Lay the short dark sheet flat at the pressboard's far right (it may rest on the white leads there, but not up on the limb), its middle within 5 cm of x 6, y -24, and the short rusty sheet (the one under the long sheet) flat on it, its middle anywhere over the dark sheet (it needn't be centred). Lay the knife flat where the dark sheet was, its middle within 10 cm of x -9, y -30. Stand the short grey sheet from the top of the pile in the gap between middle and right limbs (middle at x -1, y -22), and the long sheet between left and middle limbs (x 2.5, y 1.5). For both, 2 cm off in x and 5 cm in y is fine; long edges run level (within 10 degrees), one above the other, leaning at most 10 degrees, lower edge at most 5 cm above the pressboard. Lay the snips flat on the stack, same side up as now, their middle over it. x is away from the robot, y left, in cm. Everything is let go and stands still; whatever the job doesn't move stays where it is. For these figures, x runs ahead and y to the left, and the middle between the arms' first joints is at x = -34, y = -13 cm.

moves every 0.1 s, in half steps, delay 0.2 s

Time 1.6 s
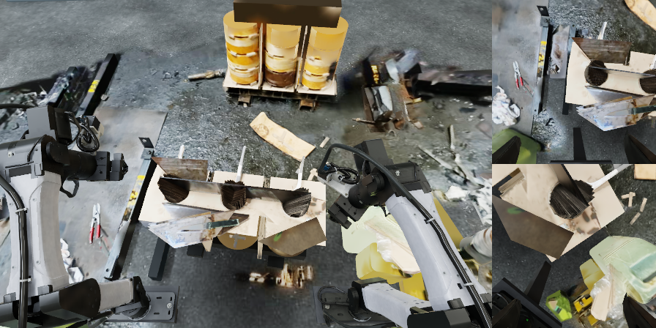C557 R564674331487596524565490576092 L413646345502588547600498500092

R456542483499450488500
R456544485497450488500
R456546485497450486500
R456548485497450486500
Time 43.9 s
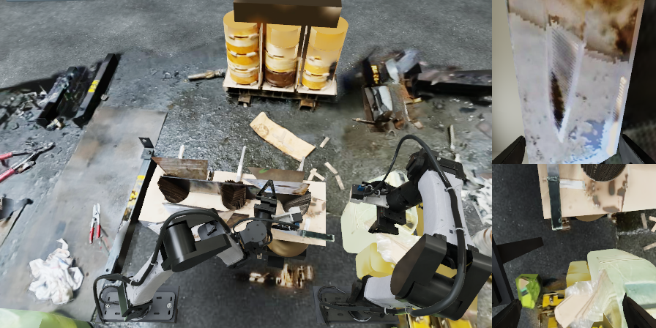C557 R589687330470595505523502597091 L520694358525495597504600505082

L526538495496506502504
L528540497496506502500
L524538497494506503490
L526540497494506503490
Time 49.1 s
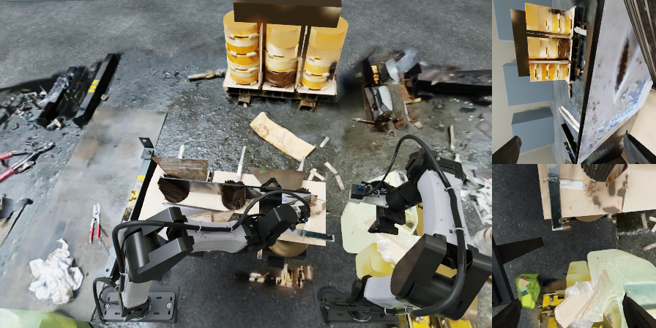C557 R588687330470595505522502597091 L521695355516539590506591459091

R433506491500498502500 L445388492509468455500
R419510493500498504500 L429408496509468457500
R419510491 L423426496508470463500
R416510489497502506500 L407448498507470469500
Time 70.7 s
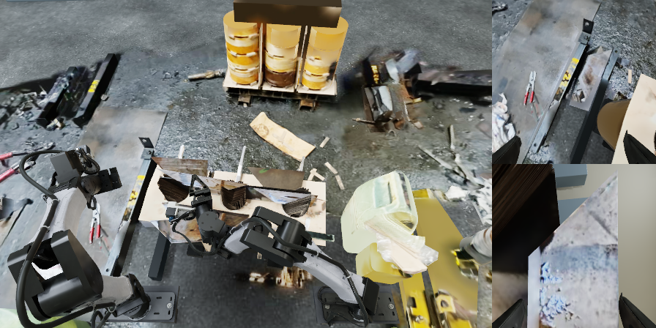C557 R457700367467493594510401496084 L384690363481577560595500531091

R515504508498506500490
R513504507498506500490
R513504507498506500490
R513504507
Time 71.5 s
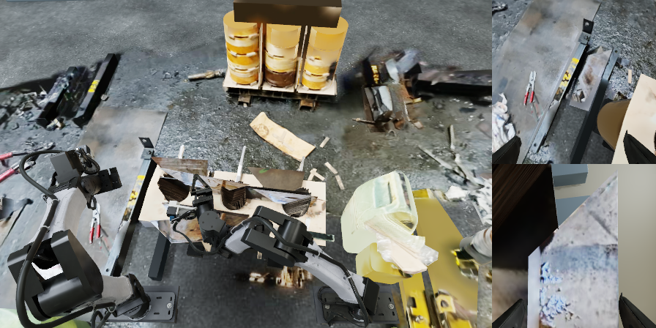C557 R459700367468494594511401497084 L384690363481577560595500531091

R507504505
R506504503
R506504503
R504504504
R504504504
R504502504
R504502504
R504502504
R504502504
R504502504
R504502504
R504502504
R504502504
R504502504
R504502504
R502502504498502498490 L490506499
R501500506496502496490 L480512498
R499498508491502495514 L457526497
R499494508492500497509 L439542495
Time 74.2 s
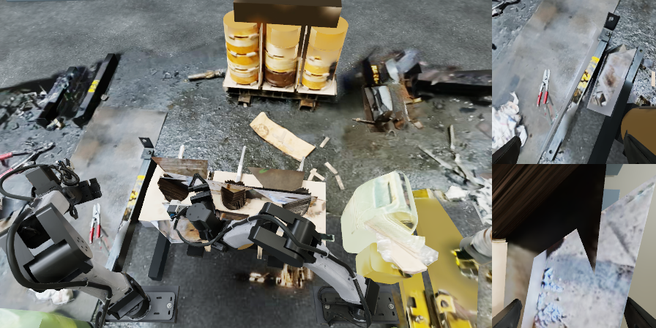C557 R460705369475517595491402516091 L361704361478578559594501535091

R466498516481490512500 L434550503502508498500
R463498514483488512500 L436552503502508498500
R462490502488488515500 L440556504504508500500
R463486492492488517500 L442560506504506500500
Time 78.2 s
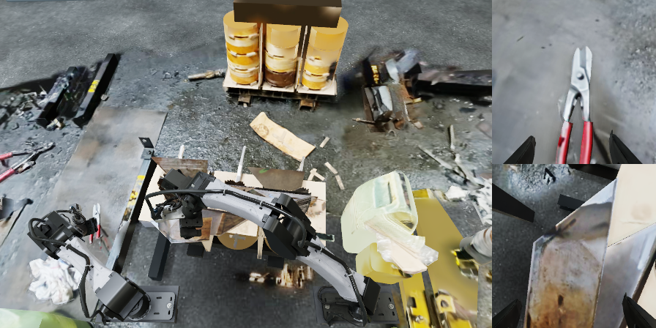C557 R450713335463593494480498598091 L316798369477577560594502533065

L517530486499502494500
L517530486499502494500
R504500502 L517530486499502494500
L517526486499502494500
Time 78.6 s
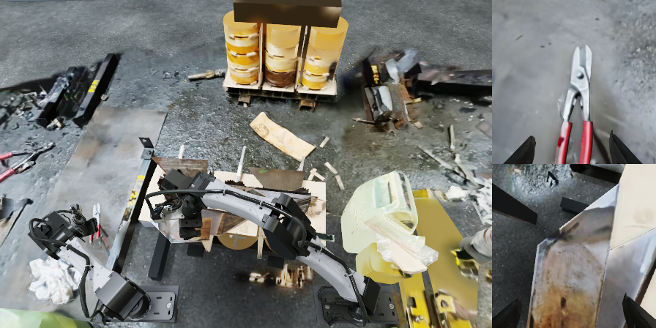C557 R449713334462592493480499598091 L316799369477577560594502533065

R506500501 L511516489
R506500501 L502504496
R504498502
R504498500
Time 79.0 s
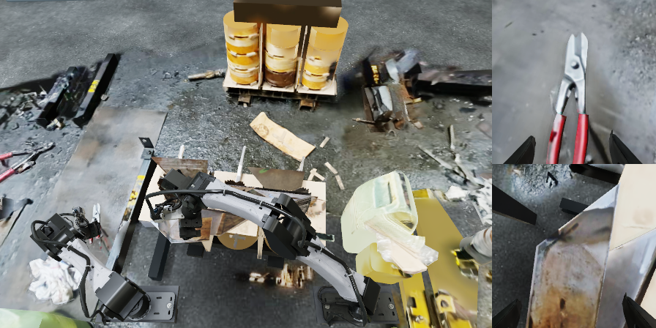C557 R449713334462592493480499598091 L318803367480578559595500533065

R504496500
R502496502
R500492502
R500492502
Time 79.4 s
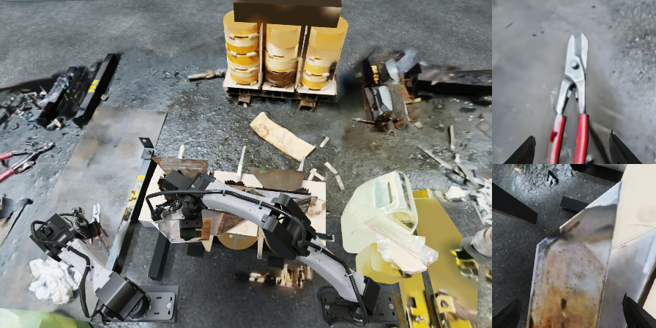C557 R450714334462592492480500598091 L318803367480578560595499532065

R500496500502504500500 L498506502
R498498500502508500500 L498514504500496500500
R496506496502516498500 L497530508500492500500
R491508493504522500500 L499544508500490498500
R491506491504520500500 L500540502498488496500
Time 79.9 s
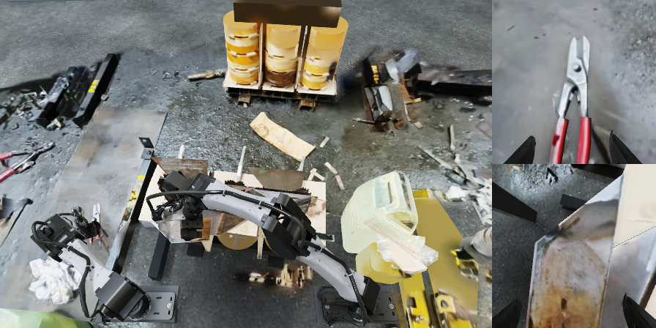C557 R450715334463593493482500598091 L317803368479577560595500532065

R493504491504516500500 L502536504498488496500
R494500497502514500500 L499526508498490498500
R496500500502512500500 L495522513498490500500
R494496501502508502500 L501516510498492500500
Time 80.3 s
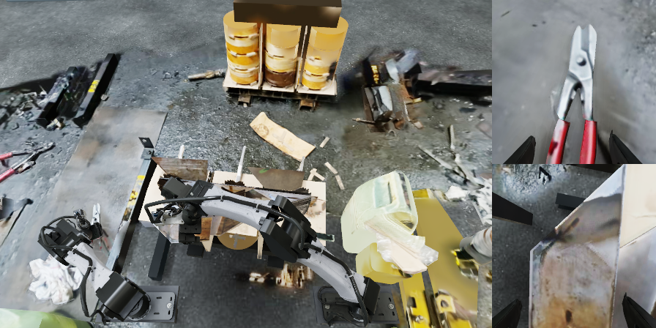C557 R450719332464593497490499599091 L316809368478577560593499536065

R496500498502504502500 L503516508498494500500
R494502497 L503518508
R494502497 L503518508
R496506496 L503520508
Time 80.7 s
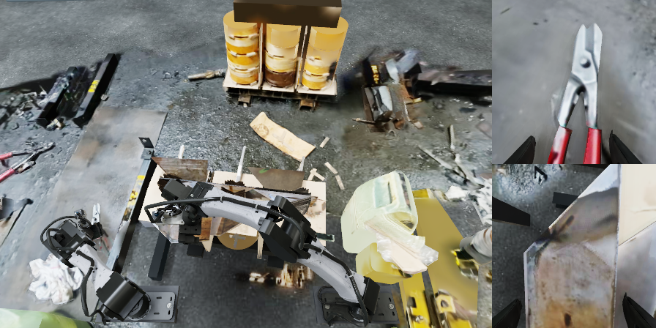C557 R450720333465594499493499600091 L315812369477577560593499537065

R498512496 L505520510
R498510496 L505514510
R500510496 L507510505
R499510494 L508510503496496498500
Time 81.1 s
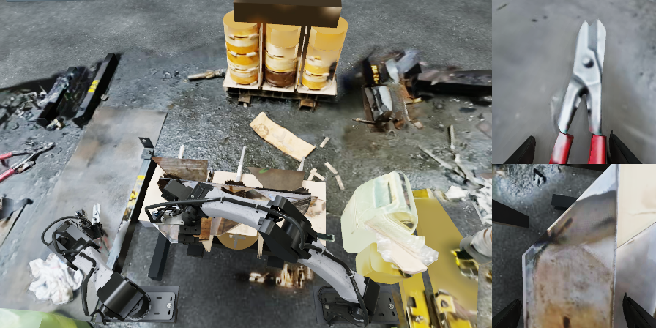C557 R449720333463593500493498600091 L315814370476576560593499537065

R499510494 L508510503496496498500
R500510496 L508510503
R500510496 L508510501
R500510496 L508510501
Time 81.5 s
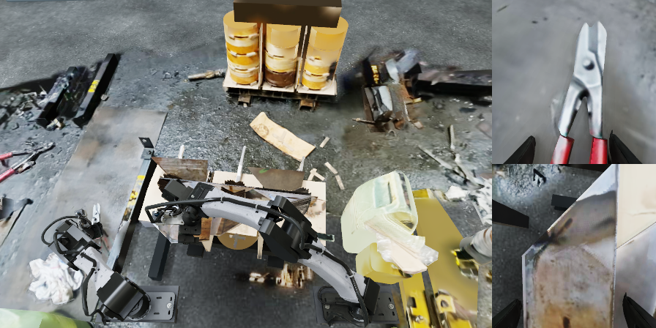C557 R449720333463593500493498600091 L315814370476576560593500538065

R500510496 L508510499
R500510496 L508510497
R500508496 L508508495
R502508496 L508508495
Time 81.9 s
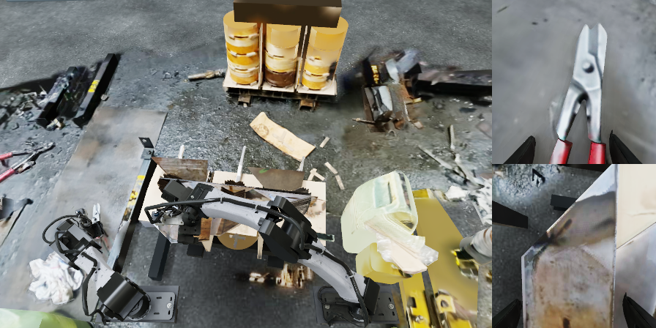C557 R449720333463593501494497600091 L315814371475577559592500539065

R500508496 L508508495
R502508496 L508508495
R500508496 L508508495
R502508496 L508508495
R502508496 L508508495
R502508496 L508508495
R502508496 L508508495
R502508496500500498484 L508508495498500498461
R502508496500500498484 L508508495498500498460
R503506494498500498491 L505508493498500498476
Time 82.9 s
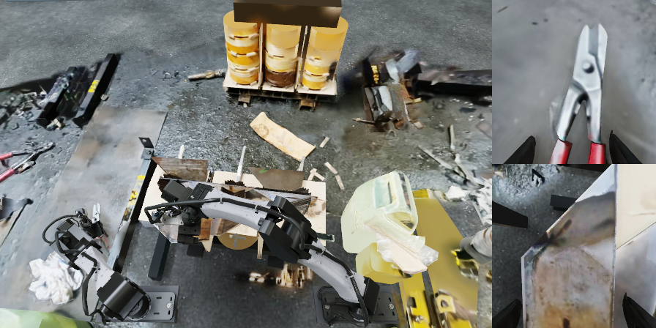C557 R449720333463593501494497600087 L315814371475577559592500539057

R503506494498500498493 L505508493498500498476
R503506494498500498493 L507508493498500496476
R501506494498500498493 L505508493
R502506496 L505506493
R502506496 L504504496
R502506496 L504506496
R502506496 L504504496
R502506496 L504504496
R502506496 L504504496
R502506496 L504504496
R502506496 L504504496
R502506496 L504504496
R502506496 L504504496
R502506496 L502504496
R502506496 L504504496
R502506496 L502504496
R500494498 L496496500500500500490
R498484500500500502490 L490488505502500502490
R492448501503500510490 L479462512503500506490
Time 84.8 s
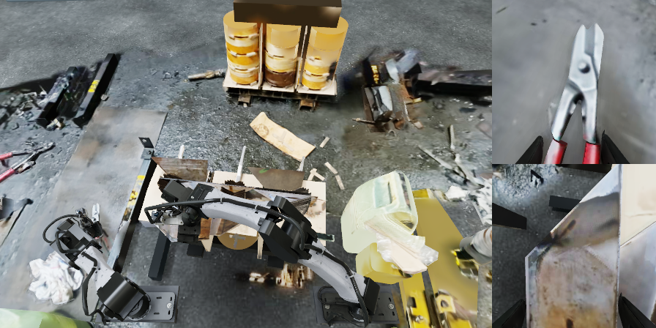C557 R449720333463593501495496600083 L315814371475577559592500539050

R488414501507500513490 L466434520505500508490
R486366500510502517490 L460390520507500509490
R481318506513504523490 L450346525509502511490
R470322523517506528490 L438350537514502517490
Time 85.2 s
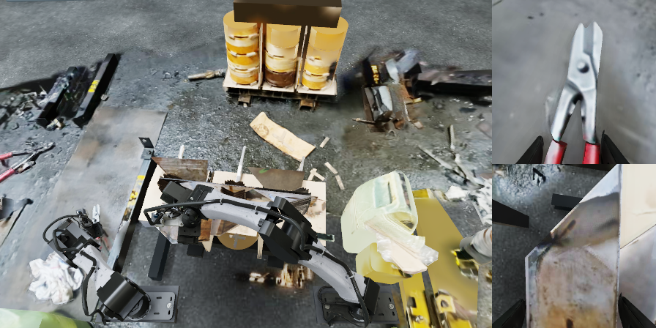C557 R450720331465594500494498600083 L317814369478579557592498539049

R462338540520506536490 L410354558521502526490
R472368541519506530490 L395358572526502531490
R478392539517504526490 L391358574526502531490
R478398539517504524490 L391358574526502531490
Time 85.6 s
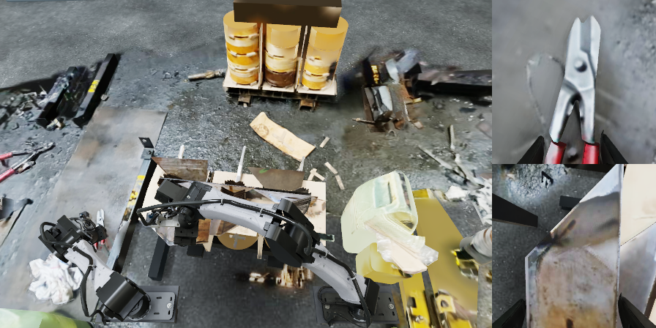C557 R450711328465594499494499600083 L324813364484585551592493539048

R478400539517504524490 L391360574526502533490
R480406536517504522490 L397364573526504531490
R487424528514502517490 L412378564521504526490
R505422526509506509490 L444358542516510518490
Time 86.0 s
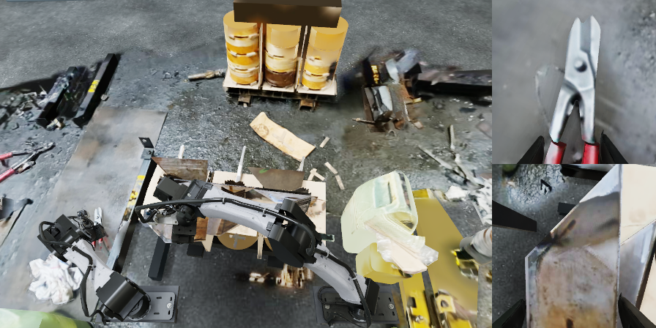C557 R447705329460592502495496600083 L321809366481582553592496539048

R517420524506508501490 L476344519513518511490
R531440525504508498490 L510358499508524503490
R529460527504508500490 L529388493506530501490
R539488524499506494490 L551420484502532498490
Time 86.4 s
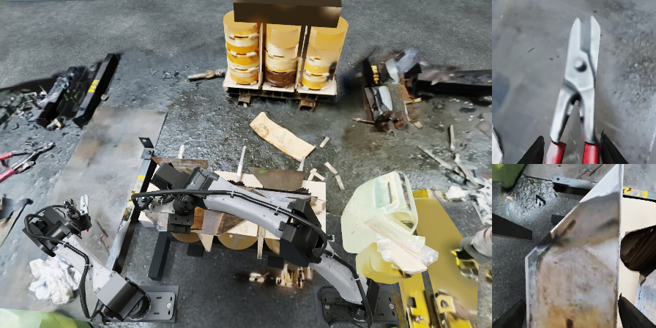C557 R448689332454589507498491600083 L313787371476577560594502535048

R534506518497504490490 L556460482499528494490
R538514518497502490490 L558462482499528494490
R542514520497502492490 L556448480499530494490
R551514521497502490490 L558428480502534496490
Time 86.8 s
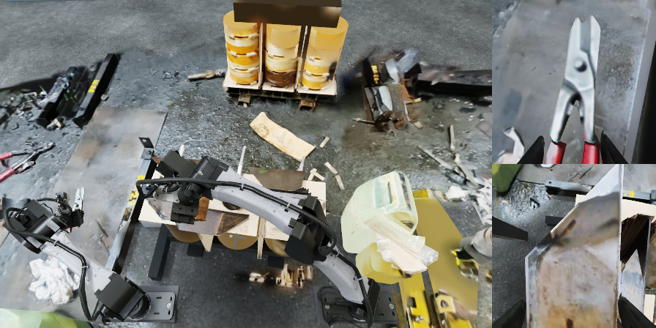C557 R452683336454588510502489599083 L316773370483576563597503522048

R542518516497500492490 L539430492506530501490
R542524516497500490490 L540428494508532501490
R546532513495498489490 L551434488504532498490
R550532519495500489490 L564434481503536494490
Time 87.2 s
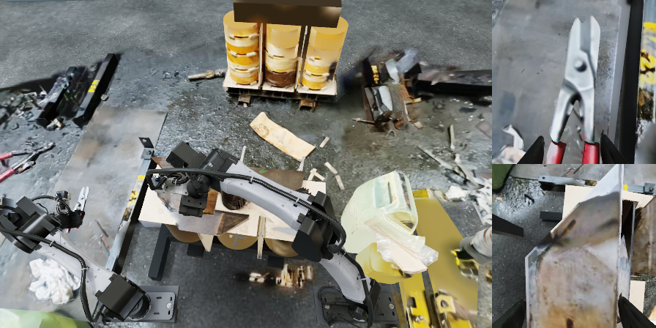C557 R458681341455589512504489599083 L323763367493577564600502509048

R544528513495498490490 L553444486506530497490
R541526512495498492490 L549438489508532499490
R543526511495498492490 L555436484506532497490
R548526515493498491490 L562430481504536496490
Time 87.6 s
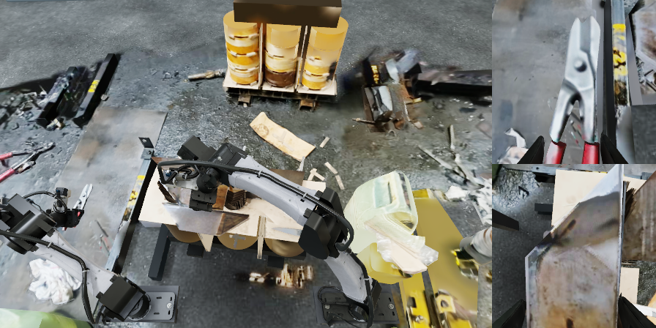C557 R465682345458590513506488599083 L329752364503577563600501494048

R541526512493498491490 L551442488506530497490
R543528509491498491490 L549440491508530497490
R547532505491498491490 L559440486508532495490
R553532508491498489490 L564434481507534493490
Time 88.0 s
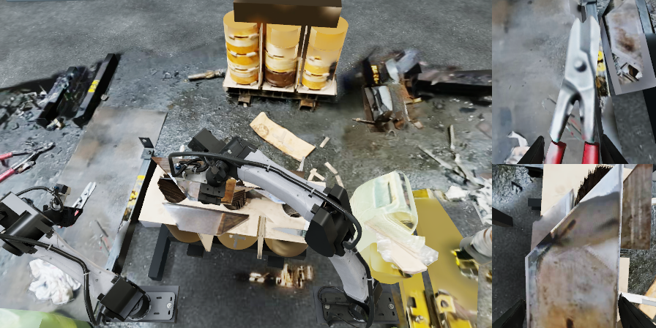C557 R471681350459590515508487599083 L335741361512578561598501480048

R543530505491498491490 L551442488510528497490
R545528507491496491490 L551442488510530497490
R549530507489496491490 L561442483507532493490
R558530512489498489490 L568436481505534491490
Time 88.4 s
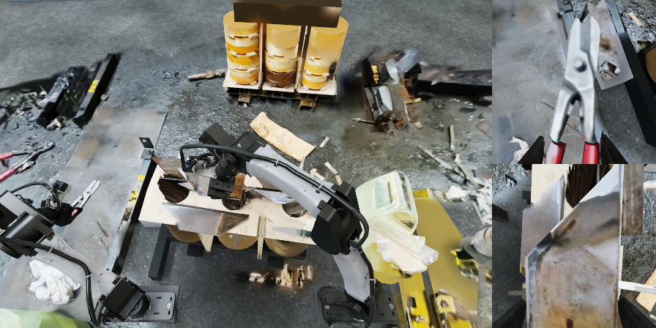C557 R478681354461591516510487599083 L341731358521578559594501466048

R547530507489498491490 L548444493510528497490
R549530507491498491490 L546438499512528501490
R553532508489496491490 L556438496512530499490
R562530513489498489490 L567432491510534495490
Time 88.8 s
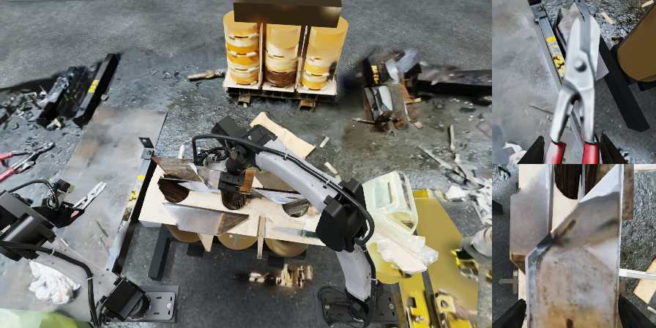C557 R485681358463592516511487599083 L350723354531579553588497452048

R551530511489498491490 L558446498510530497490
R553530510489498491490 L563454501512530497490
R560530512489498491490 L572454498510530495490
R568530519489498491490 L585450491507532493490
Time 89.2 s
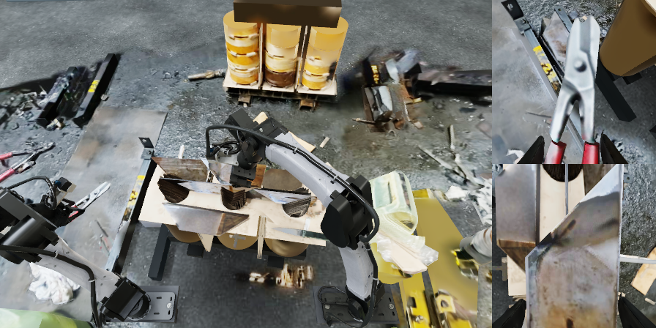C557 R494681363466593516513487598083 L357713350538579549580498441048

R551528509489496491490 L570466494505524493490
R551528509489496491490 L577480490503524492490
R556526514489496493490 L589490484501526488490
R561524522491498493490 L600490479498526484490
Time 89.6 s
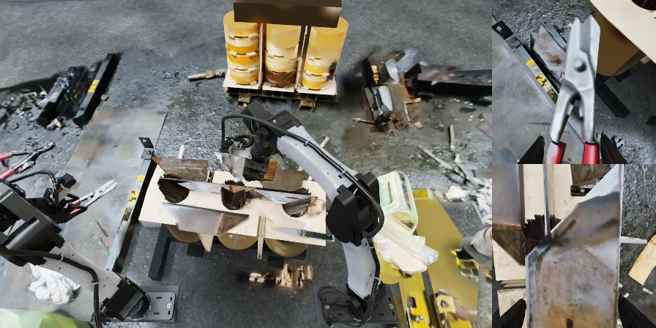C557 R504681368470594516515488598083 L365705349542578546571503430048

R570524531491500493490 L603492481499526488490
R568522533491500493490 L605498481499524490490
R560522532491498493490 L602504479497522488490
R556536530491498493490 L602510479497522488490
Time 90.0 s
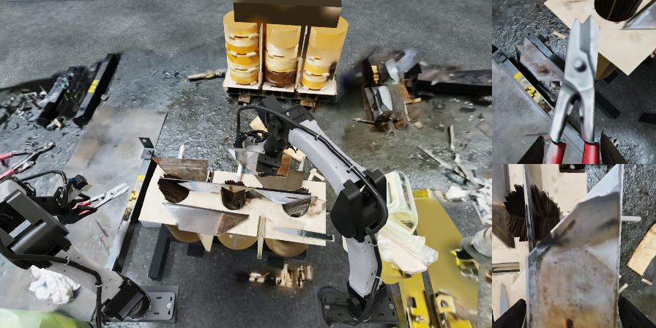C557 R515681373473595516517489598083 L377702347548578540562503421048

R552556531487496491490 L602514479497520488490
R547568525485496492490 L596514479495518487490
R536586518485496492490 L599514481495518487490
R525600511485496494490 L601516483495516487490
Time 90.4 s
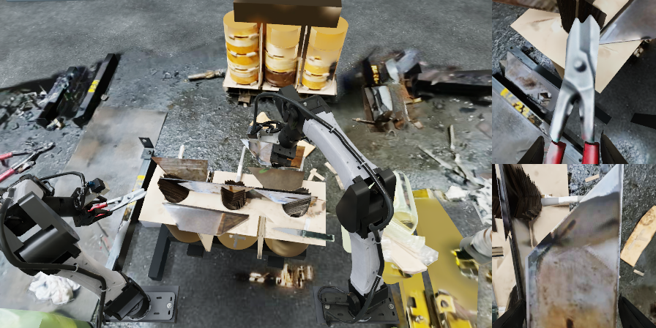C557 R525679379475595519519486597083 L391701344553578534552503414048

R518610500483496492490 L599516483495516487490
R513626489479496492490 L601516483492514485490
R508634485481498494490 L603516485490512485490
R506632479481498494490 L599516485488510483490
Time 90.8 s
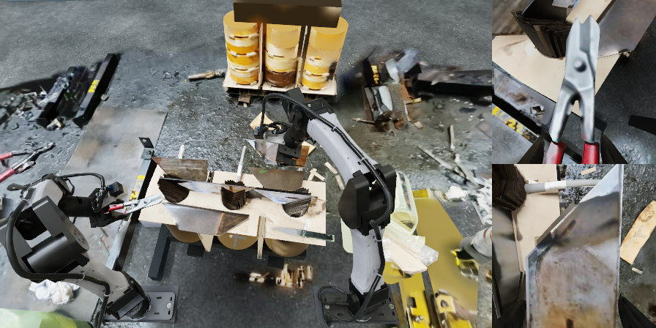C557 R529686384476595520519485597083 L404702343555578529541505409048

R505630473479498494490 L601516485488508483490
R503626475481498494490 L603518487488508483490
R501624474481498494490 L601518485486506481490
R497616470479498494490 L601518485484506482490
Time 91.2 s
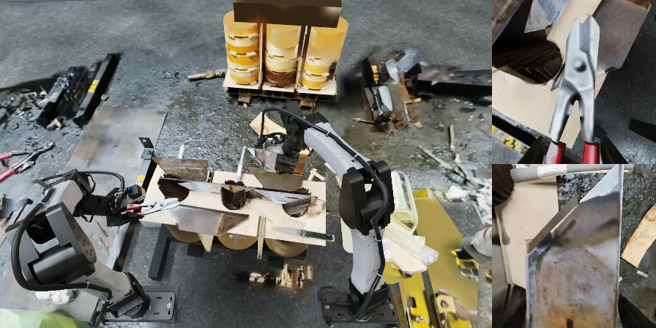C557 R529698384476595520519485597083 L417703343557579525531507405048

R493610469479498492490 L603520485484506482490
R491602469479498492490 L599520483482506482490
R492592467479498492490 L599520481480506482490
R494586466479498494490 L601522483480506484490
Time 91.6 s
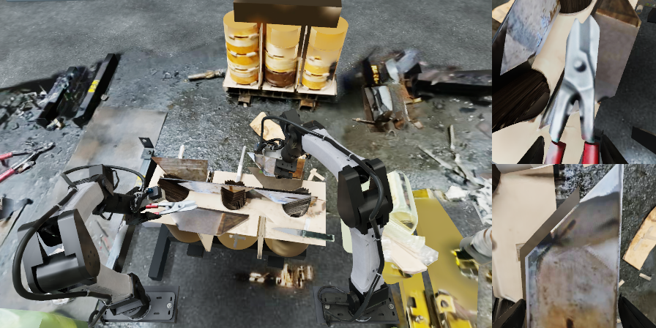C557 R528706385476595520519484597083 L431705344559578521523508403048

R499580468481500494490 L595522482480504484490
R499576468481500494490 L580526477478502486490
R500574466479500492490 L566532475478500486490
R501570468479500492490 L548542475479500488490
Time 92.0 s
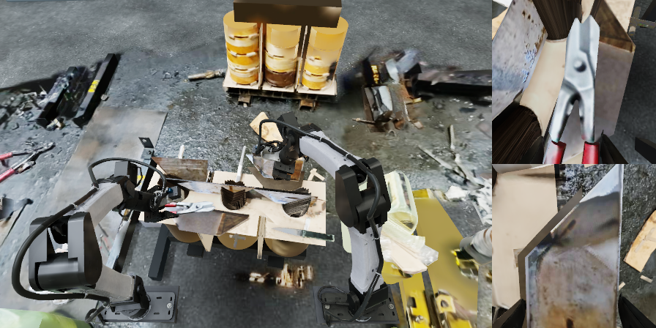C557 R527708385475595520519484597083 L445707345561577517516509402048

R501570470481498492490 L533550470477498488490
R501570470481498494490 L523548469475498491490
R503560472483498494490 L518550466475498491490
R502538482490500497490 L519548470477498490490
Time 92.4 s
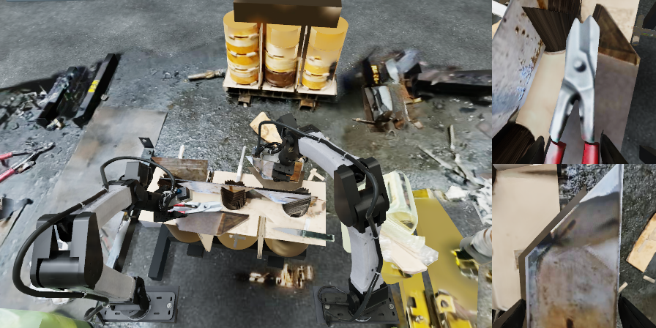C557 R527711384476595518519486597083 L450709346562577517515510402048

R499512492 L517550468477500490490
L516548466477500490490
L516546466479500490490
L517544468479500490490
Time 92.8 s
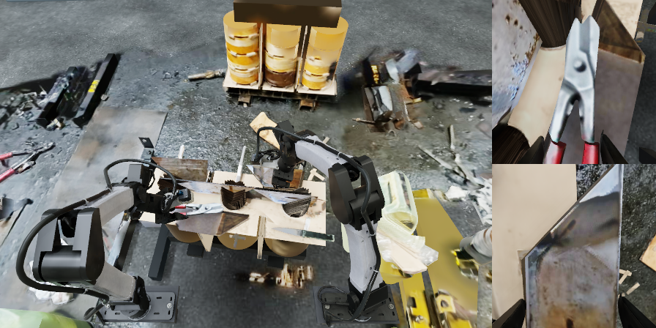C557 R528717381478597512518492598083 L450712346562577517516509402048

L517546468477500490490
L516542466477500490490
L516536466479500490490
L516530466479500490490
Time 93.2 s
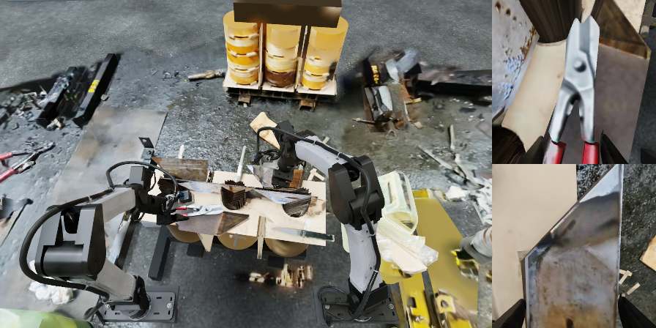C557 R527717381478597512518492598083 L450715346562577517516509402048

L516528466479500490490
L516528466479500490490
L516528466479500490490
L515522472483500492490
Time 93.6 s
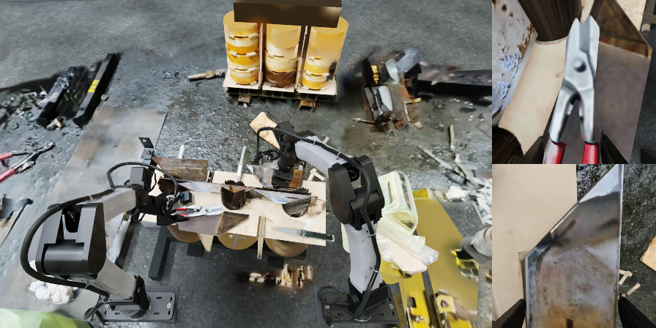C557 R527717381478597512518492598083 L450716346562577516516508402048

L512510483489500493490
L509506489493500495490
L505506489494500497490
L503506492
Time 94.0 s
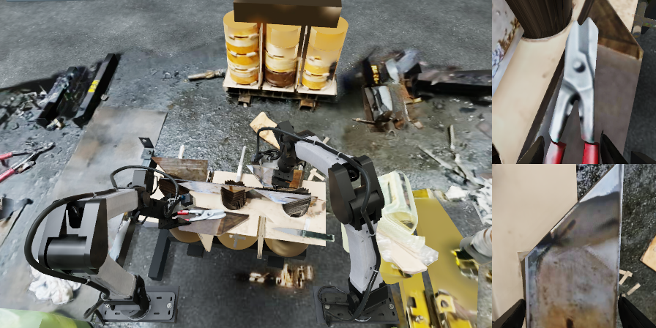C557 R527718381478597512519492598083 L451719343565575512516502401048

L501506492
L499504494
L497504494
L498504496
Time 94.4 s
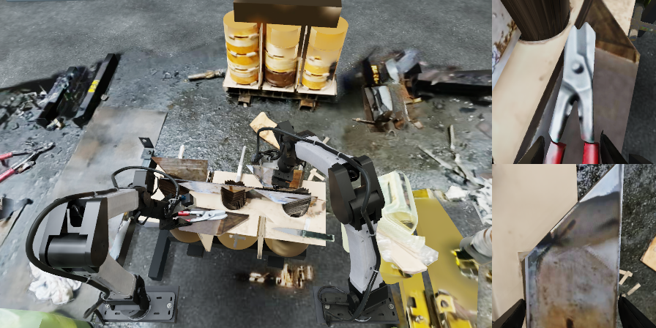C557 R527718381478597512519492598083 L452719343566575511516500401048

L498504498
L498504498
L498504496
L498502498
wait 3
R500498502500500500514 L498502500500500502518
R500498502500500500510 L498502500500500502518
R500496504500500500507 L498500502500500502514
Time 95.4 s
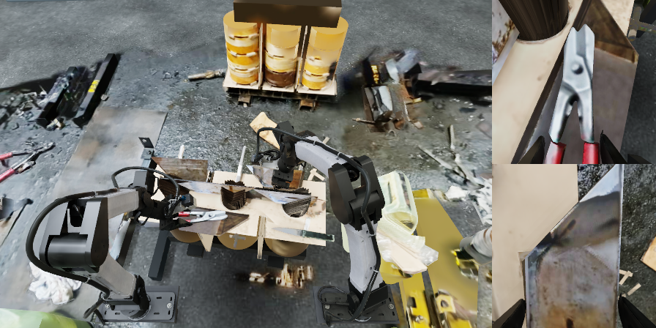C557 R527718381478597512519492598083 L452719342566574510516499401049

R499496508 L496500504
R499496508 L495500507
R499496510 L495500507
R499496508 L497500506
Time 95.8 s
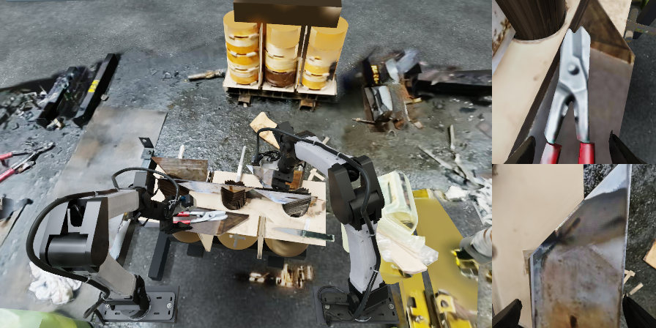C557 R527718380478597511518493598091 L453719341567574509516497401064

R499496508 L497500506
R499488510504500502500 L497492508506500503500
R499480510506500501500 L497484510511500505500
R499468512508500503500 L491464513513500505500
R499454512511500505500 L488444515516500502500
R500428516513500505500 L478414518518500500500
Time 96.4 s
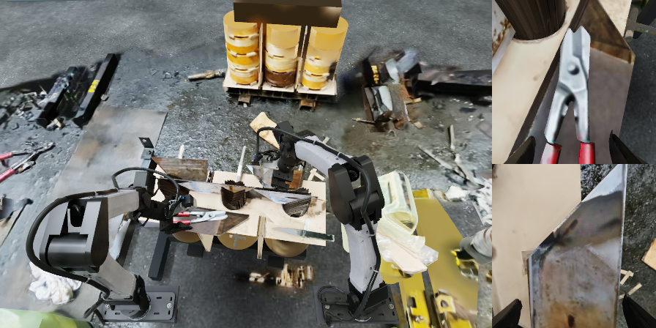C557 R527717380478597511518493598091 L452719341566575509516498401065

R500404518513500505500 L466392524520502500500
R502380522513500505500 L445382530520502500500
R505368524513500505500 L429384536522504500500
R522382520511502505500 L420394539524504499500
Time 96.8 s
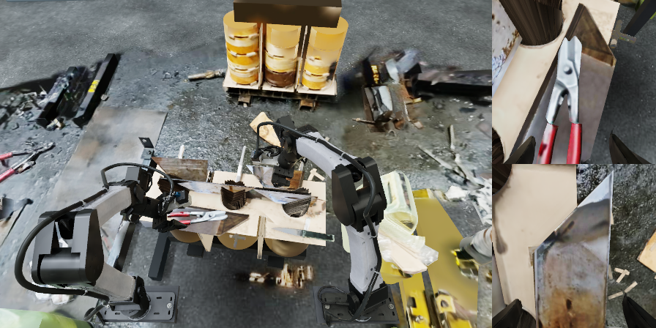C557 R527709381478597512517492598091 L449708339565576507517495402065

R540402516511502505500 L416402537526508499500
R557426506508502503500 L429422532524508499500
R557442502506500503500 L443442528522510500500
R542452499506498503500 L462460520518508500500
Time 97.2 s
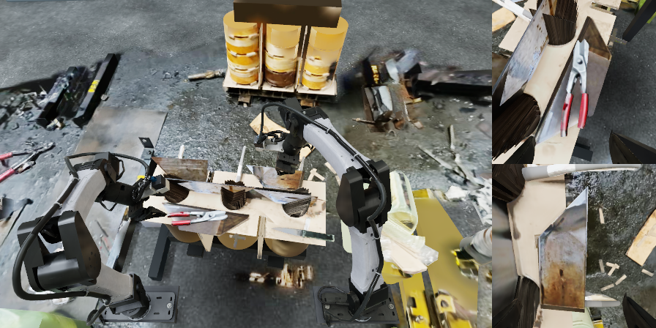C557 R531694383478596515518489598091 L436692343565575510519497402065

R532456499507498505500 L474472519516506500500
R526460497507498505500 L481478514514504500500
R526462497505498506500 L485482512510502499500
R522466498505498506500 L487484511510502499500
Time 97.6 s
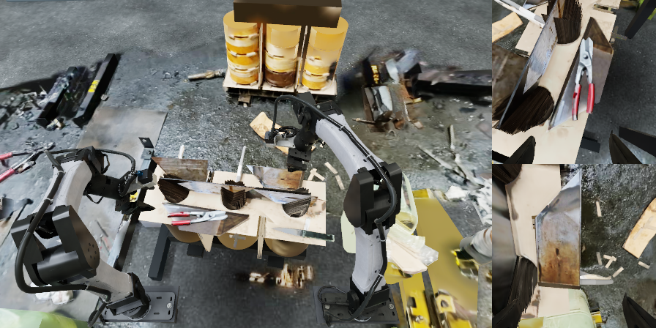C557 R538689382478596515518489598091 L430687345565575512516501401065

R518468498505500506500 L487486511510502499500
R514470498505500506500 L489486511508500499500
R514468498505500508500 L491486511508500499500
R514468498507500507500 L493488509508500499500
